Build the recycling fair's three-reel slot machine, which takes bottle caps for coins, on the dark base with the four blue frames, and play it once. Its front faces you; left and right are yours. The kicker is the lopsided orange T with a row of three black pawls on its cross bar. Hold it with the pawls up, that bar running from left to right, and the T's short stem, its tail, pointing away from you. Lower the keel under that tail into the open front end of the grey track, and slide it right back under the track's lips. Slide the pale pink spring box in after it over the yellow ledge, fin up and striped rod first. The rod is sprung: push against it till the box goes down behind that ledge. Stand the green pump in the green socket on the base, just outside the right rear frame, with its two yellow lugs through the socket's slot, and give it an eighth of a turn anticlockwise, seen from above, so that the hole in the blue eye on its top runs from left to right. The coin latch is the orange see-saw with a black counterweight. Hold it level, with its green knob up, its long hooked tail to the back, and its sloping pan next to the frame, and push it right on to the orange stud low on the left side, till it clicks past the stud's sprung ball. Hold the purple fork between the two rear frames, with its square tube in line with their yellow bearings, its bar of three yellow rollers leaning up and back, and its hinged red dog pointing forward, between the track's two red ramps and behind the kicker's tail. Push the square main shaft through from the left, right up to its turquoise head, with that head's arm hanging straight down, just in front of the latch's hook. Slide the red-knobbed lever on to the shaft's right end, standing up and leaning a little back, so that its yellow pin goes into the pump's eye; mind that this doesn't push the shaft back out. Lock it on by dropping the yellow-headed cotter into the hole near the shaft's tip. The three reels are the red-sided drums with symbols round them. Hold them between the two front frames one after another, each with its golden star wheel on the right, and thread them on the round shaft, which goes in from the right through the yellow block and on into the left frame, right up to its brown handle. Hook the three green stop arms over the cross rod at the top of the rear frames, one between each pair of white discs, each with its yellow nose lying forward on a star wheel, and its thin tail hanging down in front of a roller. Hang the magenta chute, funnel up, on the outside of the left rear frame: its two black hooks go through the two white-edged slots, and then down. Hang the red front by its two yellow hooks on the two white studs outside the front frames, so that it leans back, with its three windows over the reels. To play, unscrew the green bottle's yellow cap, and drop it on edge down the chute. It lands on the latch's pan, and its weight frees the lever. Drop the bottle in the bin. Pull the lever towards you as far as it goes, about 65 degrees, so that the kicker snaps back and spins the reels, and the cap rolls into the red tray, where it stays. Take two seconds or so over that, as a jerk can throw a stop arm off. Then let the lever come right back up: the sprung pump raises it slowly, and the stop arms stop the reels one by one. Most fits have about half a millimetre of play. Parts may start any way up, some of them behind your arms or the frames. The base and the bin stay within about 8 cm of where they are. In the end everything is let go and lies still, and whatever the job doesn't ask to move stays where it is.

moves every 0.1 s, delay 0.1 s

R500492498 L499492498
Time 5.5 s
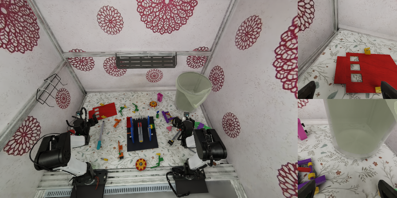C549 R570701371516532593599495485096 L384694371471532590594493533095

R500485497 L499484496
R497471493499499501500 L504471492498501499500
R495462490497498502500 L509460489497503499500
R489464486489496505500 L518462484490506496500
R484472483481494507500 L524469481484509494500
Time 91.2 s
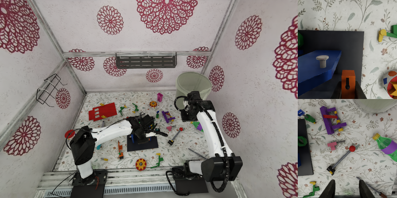C549 R561665347499594533600500504037 L498700326527596503513500401016

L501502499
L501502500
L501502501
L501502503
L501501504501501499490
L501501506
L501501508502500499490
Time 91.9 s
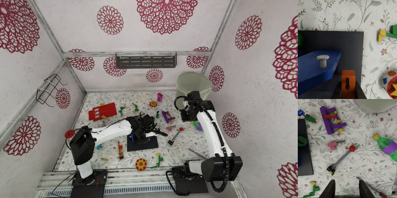C549 R561665347499594533600500504037 L498700326528596503512500401016

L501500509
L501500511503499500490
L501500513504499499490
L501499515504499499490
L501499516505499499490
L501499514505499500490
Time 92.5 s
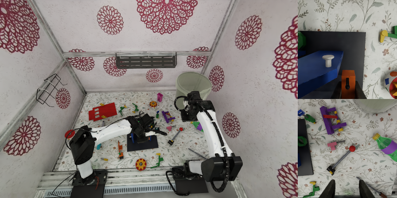C549 R561665347499594533600500504037 L497699328529596503513500401016

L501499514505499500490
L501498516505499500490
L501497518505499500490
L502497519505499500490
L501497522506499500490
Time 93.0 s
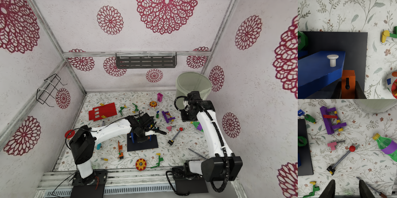C549 R561665347499594533600500504037 L497699329529596504512500401016

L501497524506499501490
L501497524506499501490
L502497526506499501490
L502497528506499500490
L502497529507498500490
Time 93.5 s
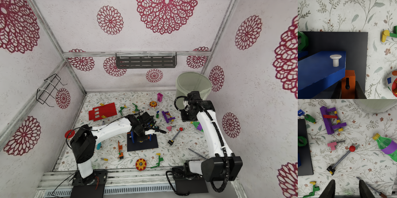C549 R561665347499594533600500504037 L497699330529596501511498401016

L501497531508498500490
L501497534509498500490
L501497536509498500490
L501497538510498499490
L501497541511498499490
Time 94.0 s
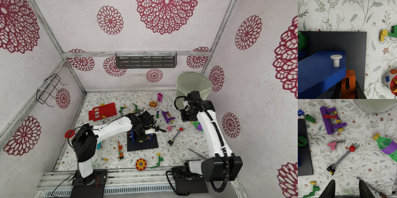C549 R561665347499594533600500504037 L497699330529596498511495401016

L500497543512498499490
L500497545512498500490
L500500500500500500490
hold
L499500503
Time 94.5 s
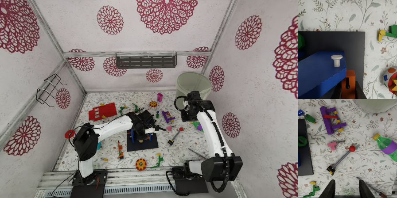C549 R561665347499594533600500504037 L497699330529596495510492401016

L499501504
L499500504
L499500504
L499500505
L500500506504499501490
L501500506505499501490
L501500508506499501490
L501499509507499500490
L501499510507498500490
